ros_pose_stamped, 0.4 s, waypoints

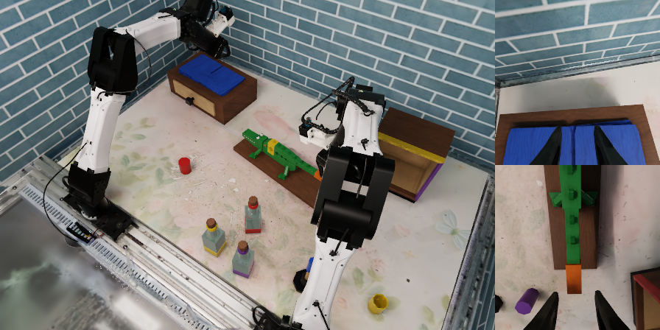R 390 -164 122, 2 17 -99, 99 -16 0, 40. L 611 333 161, 69 -10 -72, -17 -99 -2, 35. Camera -164 -296 817, 51 35 -78, 57 -82 0
right_pose: {position: {x: 0.3904, y: -0.1635, z: 0.1216}, orientation: {x: -0.758, y: -0.647, z: -0.065, w: 0.057}}
right_gripper: {position: 0.0395}
left_pose: {position: {x: 0.6115, y: 0.3331, z: 0.1615}, orientation: {x: 0.924, y: -0.082, z: 0.374, w: 0.023}}
left_gripper: {position: 0.0355}

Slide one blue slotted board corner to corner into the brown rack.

right_pose: {position: {x: 0.3903, y: -0.1635, z: 0.1216}, orientation: {x: -0.758, y: -0.647, z: -0.065, w: 0.056}}
right_gripper: {position: 0.0396}
left_pose: {position: {x: 0.6230, y: 0.3376, z: 0.1248}, orientation: {x: 0.940, y: -0.077, z: 0.331, w: 0.026}}
left_gripper: {position: 0.0362}
